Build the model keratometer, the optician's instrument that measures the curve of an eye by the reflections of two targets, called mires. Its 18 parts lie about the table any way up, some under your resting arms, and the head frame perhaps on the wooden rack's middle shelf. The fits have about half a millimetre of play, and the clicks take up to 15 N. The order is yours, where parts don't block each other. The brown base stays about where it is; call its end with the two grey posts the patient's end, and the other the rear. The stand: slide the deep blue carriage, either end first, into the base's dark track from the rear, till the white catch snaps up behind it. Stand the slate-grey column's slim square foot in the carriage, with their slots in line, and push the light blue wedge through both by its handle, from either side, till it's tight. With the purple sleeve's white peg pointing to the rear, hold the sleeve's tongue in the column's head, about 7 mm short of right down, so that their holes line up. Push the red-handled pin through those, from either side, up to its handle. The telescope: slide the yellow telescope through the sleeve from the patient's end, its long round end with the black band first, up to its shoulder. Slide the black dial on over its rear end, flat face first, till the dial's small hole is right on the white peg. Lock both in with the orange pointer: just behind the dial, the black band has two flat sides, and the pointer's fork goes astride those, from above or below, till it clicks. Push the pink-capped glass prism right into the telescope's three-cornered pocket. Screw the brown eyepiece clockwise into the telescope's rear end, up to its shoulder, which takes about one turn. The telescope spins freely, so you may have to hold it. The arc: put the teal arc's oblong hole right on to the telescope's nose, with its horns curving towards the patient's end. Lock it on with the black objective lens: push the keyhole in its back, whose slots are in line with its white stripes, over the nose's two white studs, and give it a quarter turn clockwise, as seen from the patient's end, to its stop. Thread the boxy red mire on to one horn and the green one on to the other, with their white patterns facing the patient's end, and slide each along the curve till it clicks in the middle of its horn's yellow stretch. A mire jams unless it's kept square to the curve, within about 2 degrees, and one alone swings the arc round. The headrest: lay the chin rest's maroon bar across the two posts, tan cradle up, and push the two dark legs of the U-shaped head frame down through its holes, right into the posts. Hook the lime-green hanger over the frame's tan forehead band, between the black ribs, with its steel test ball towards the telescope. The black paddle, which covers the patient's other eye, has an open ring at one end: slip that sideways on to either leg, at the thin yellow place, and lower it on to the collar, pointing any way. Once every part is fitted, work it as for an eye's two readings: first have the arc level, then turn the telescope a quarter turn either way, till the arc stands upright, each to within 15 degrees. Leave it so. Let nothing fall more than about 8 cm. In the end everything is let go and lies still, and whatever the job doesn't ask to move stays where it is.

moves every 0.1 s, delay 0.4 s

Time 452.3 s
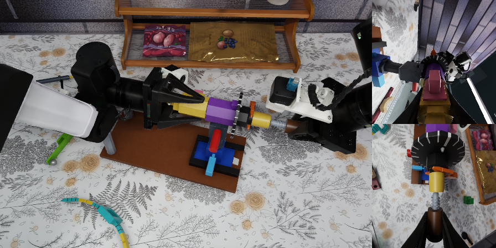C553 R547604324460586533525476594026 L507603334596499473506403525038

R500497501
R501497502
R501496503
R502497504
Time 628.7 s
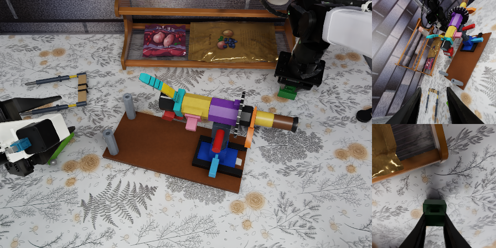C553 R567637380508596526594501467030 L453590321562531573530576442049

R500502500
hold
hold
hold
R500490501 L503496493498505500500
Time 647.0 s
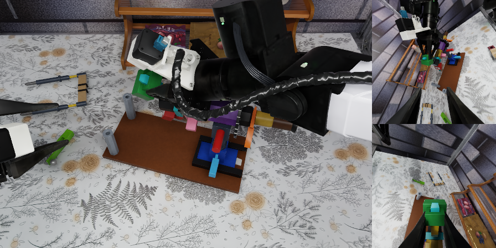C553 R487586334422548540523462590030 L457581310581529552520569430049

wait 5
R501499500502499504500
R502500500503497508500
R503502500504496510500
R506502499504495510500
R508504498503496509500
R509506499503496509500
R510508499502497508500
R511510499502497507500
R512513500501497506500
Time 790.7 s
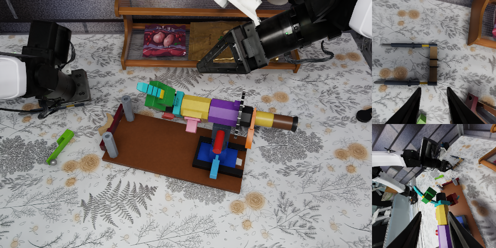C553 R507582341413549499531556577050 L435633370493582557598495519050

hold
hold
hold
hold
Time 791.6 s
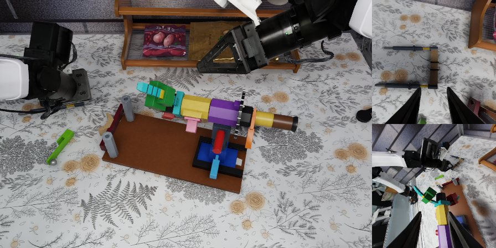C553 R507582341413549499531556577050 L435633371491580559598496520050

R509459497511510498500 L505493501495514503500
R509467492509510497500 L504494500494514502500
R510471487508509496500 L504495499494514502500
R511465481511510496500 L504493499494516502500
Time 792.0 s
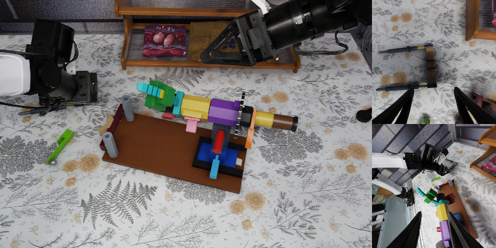C553 R509576340415553508538549578050 L436633371493583556600502509077

R510468484510508497500 L503494499495513501500
R511467481512507497500 L504493499495513501500
R511470478512507496500 L504493498494515501500
R512471473513507494500 L505492498494517502500
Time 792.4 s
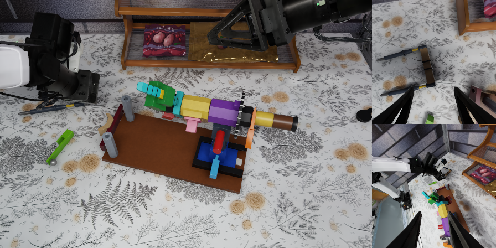C553 R511563336418553522546537581050 L437632371497586552599508493077

R510476479511506496500 L503493499495513501500
R513476477513506495500 L504493497495514500500
R514479475515506494500 L504493496494516500500
R514482473515505493500 L504493496494517500500
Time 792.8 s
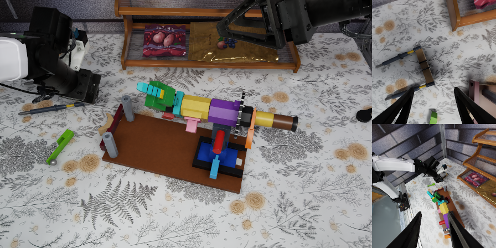C553 R513555330420552531550528582050 L438632371500587548598510481077

R517482469519504491500 L505491495494520500500
R520486469521504489500 L506491493493523500500
R516494480516504490500 L505492493494518500500
R517500485517504489500 L505492492493520499500
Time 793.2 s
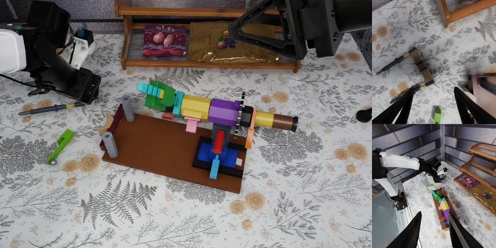C553 R515547319423550539552514584050 L439630370504590544593512466077

R516504488518504487500 L506492490493523499500
R513508489521502485500 L506491489492526498500
R511506490524501485500 L507491487492528498500
R504509500525502486500 L507492484492529497500
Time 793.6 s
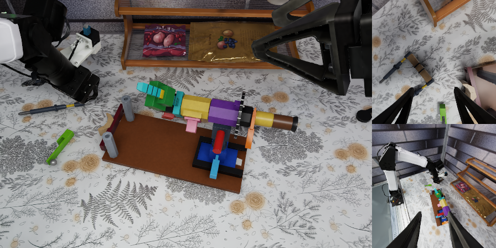C553 R518541307424547546550497586050 L440629370509592539586513451077

R494511507526502486500 L508493482492529496500
R481512517524503488500 L507493482492527495500
R473511521522504491500 L507493484493524494500
R469510524520505494500 L507493485493522493500
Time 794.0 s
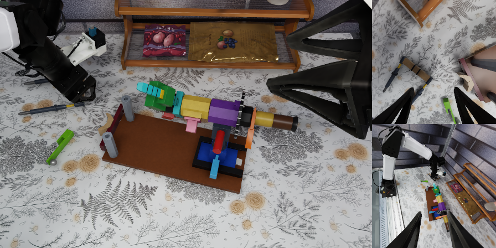C553 R521544299429548551544474586050 L441627368515594530571511430077

R467511523517505497500 L507493485494521493500
R466511522514505500500 L507493485494520492500
R466510520512505502500 L507493484494519492500
R475500516510505504500 L507493487495514492500
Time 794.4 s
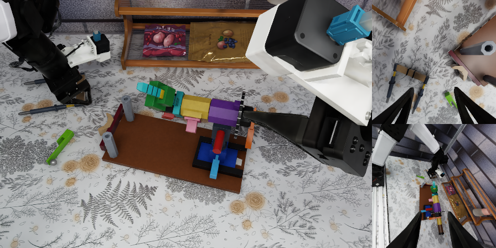C553 R515552299433548557534452581050 L441626366522595521552507415077

R475502516508504504500 L507493487496514492500
R474506516508504505500 L507493487496515491500
R469516516507504504500 L506492487496517491500
R476512513505504503500 L506492489496513491500
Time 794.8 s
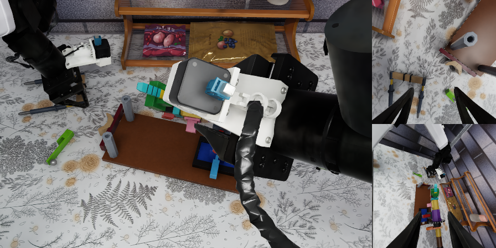C553 R504562303437548561529442576050 L442626364527595513535503406077

R476512513505504504500 L506493488496513491500
R477511514505505506500 L507493487495514490500
R473519515505505505500 L507494486495516489500
R479515513504504504500 L506494488496512490500
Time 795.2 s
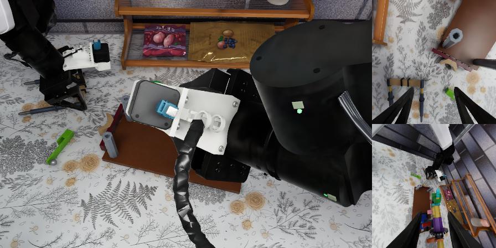C553 R496569306438547563529439574050 L442626362531595508521501402077

R480515513503504505500 L506494486496512490500
R480515514503505507500 L507494487496513489500
R477523516503505507500 L507495487496515488500
R483519513502505506500 L507495489496512489500
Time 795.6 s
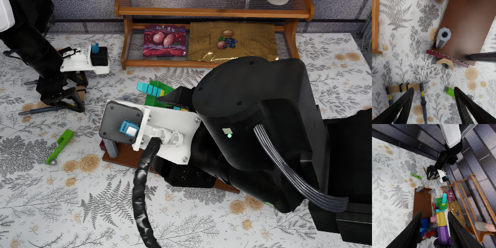C553 R489577308439547564529438573050 L443626361535594502508499400077

R485520513501505507500 L507498488496512489500
R485517514502506509500 L508499489497513488500
R483525516501507509500 L508502489497514487500
R487520514501506507500 L507500490497511488500
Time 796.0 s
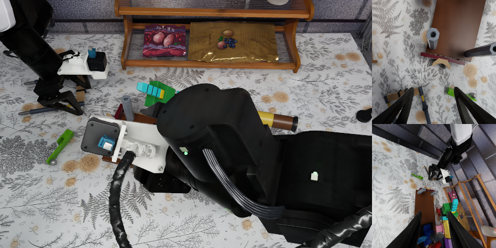C553 R484584310440546565530437572050 L443627360539592497496499400077

R490521514501506507500 L510504490497508490500
R492520516501507509500 L513508490497505491500
R492529518500508509500 L516515490497504491500
R495523515500507507500 L514514490496502492500
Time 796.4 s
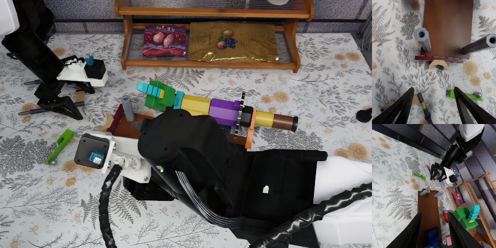C553 R478597312440547565531438573050 L444631359543590491481499402077

R497522514501507508500 L512508492496502493500
R497518513501507510500 L510499494497501493500
R498521514501507510500 L509496494497500493500
R500522514501507508500 L508495493496499493500
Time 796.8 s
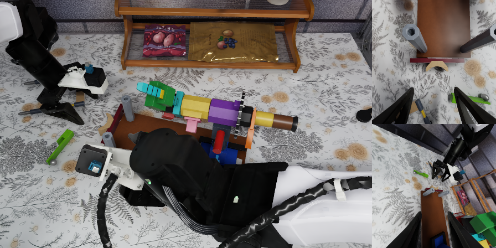C553 R476605314441547566533440573050 L444634358545589489475501403077

R501515512501506508500 L508495492496499493500
R501508510502506509500 L507496492495499494500
R501505509502506508500 L505497492496499496500
R502504508502506507500 L502498493496499498500
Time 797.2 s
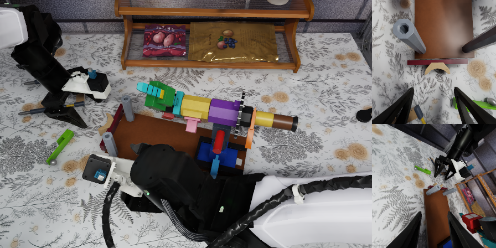C553 R475617316442547566536442573050 L446637358546588489473502404077

R503504508502506506500 L500499495
R504505508502506505500 L499500497
R504506507501506505500
R505507507501506505500
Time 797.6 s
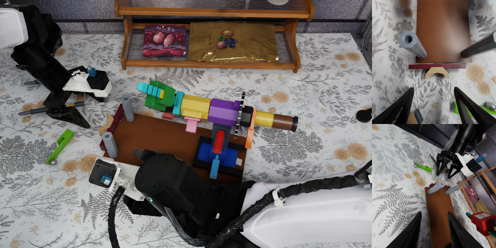C553 R475622317442546567539443573050 L448636357550586487473501404077

R505504507501505504500
R504501507502505504500
R504499507502505504500
R504499507502505504500
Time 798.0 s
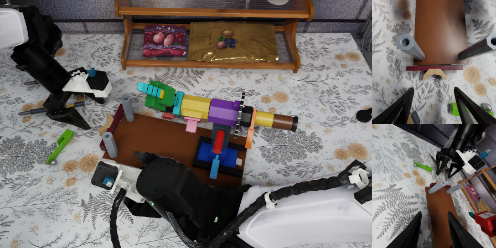C553 R475625317442545568541444572050 L448636356551585486474500404077

R505500507501505503500
R505500507501505502500
R504500506501504502500
R503499504501503502500
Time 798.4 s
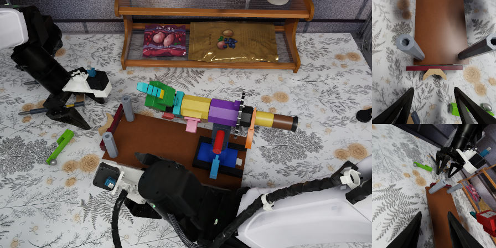C553 R475625318441544568542444572050 L448636356551585486474499404077

R501500502
hold
hold
hold
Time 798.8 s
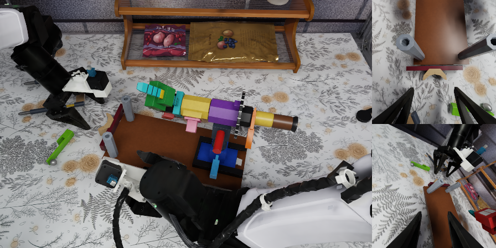C553 R476625319443542570545444570050 L448636356551585486474499404077

hold
hold
hold
hold
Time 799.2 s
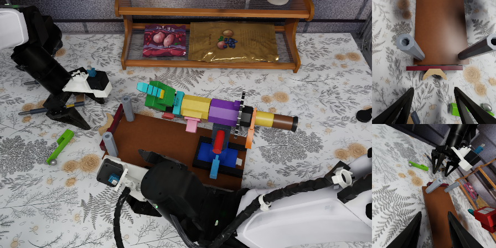C553 R476625319443541572547444569050 L448636356551585486474499403077

L504507501501500499500
L507512502501500497500
L507513502501499497500
L509512503501499497500
L510509502502500496500
L511507502502500496500
L511506501501500496500
L511504501501500496500
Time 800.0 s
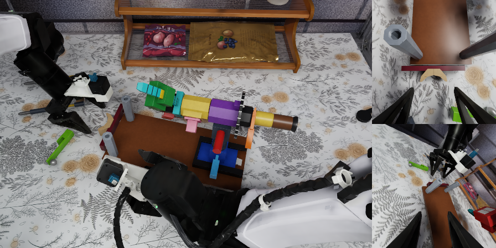C553 R476625319443541572547444569050 L448640355551585485474498403077

L511504500501500496500
L511505498500500496500
L510503499500500496500
L509500501501500496500
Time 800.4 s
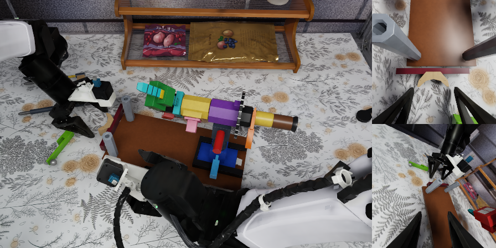C553 R476625319443541572547444569050 L449643355551585485474498403077

L508498502501500496500
L507498502501500496500
L507497502501500496500
L507497502501500496500
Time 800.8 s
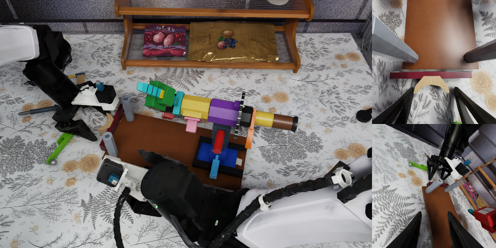C553 R476625319443541572547444569050 L450645354551585484474497403077

L506498501501500497500
L505498501
L503499500
hold
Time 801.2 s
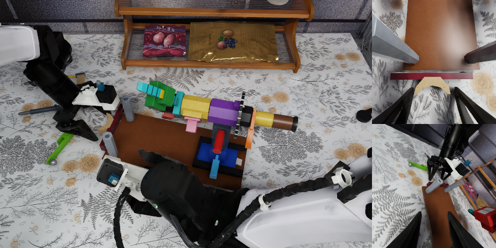C553 R476625319443541572547444569050 L451645354551584484474498403077

hold
hold
hold
hold
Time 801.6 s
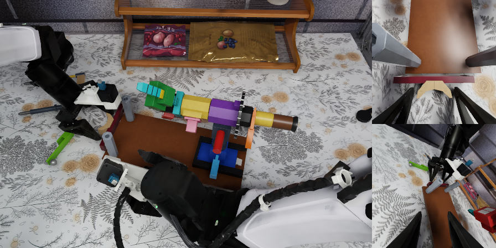C553 R476625319443541571547445569050 L452644354553583485474499403077

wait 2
L499499501500500500460
L499499501500500500460
L499499501500500500460
L499499501500500500460
L499499501500500500460
L499499500500500500460
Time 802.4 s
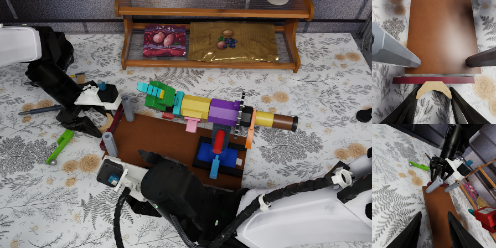C553 R476625319443541571546445569050 L452644354554583485474499403055

hold
hold
hold
hold
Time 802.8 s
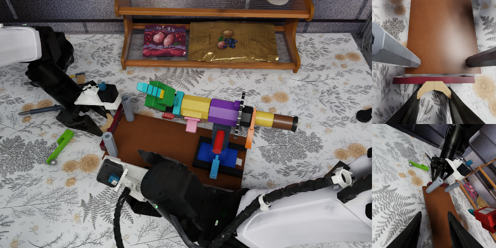C553 R476625319443541571546445569050 L452644354554583485474499403051

L496490501
L491480503
L486466504
L481456504
L483447496496494502490
L488440488491489503490
L495441481487484504490
L498443480485480504490
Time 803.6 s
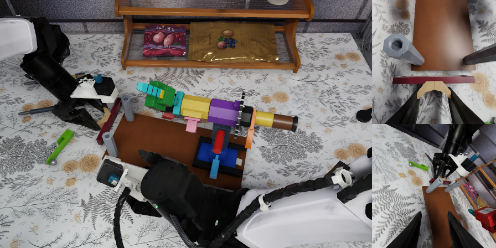C553 R476625319443541571546445569050 L451639356554583485475499403051

L499450480484478504490
L500458482483477504490
L501463484483476503490
L502466485483476503490
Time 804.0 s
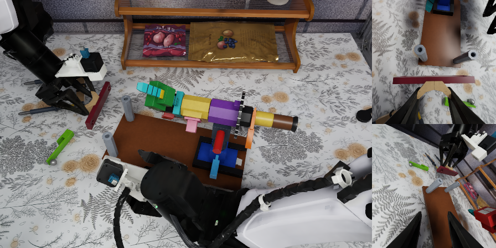C553 R476625319443541571546445569050 L448625356554583485484492402051

L504467488485475502490
L505467490485474502490
L507468490484474501490
L507469491484474500490
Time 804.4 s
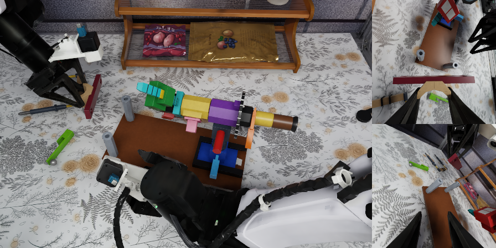C553 R476625319443541571546444569050 L448616352554582483503478403051

L508472490483474500490
L508473488482474500490
L508474487482474499490
L509475487482475499490
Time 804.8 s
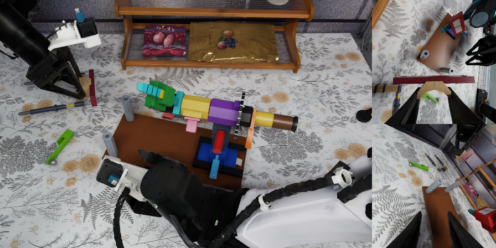C553 R476625319443541571546444569050 L448611353556582486529466411051

L510476487482476499490
L510479487481476499490
L510481488480477499490
L509482488480477499490
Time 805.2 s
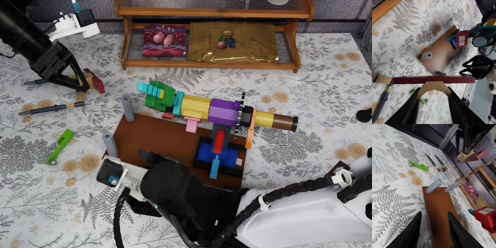C553 R476625319443541571546444569050 L450608353558581488550454427051

L509482488480477499490
L509483487480478499490
L510484487479478499490
L510485487479479499490
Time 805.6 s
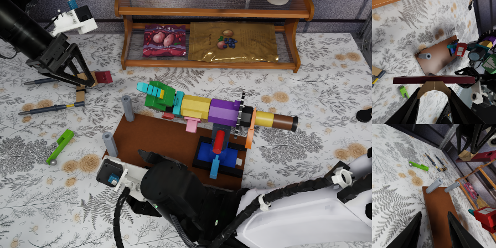C553 R476625319443541571546444569050 L452606353561579489564443448051

L510486486478479499490
L509487486477479499490
L507489486482485499490
L505490486488491499490
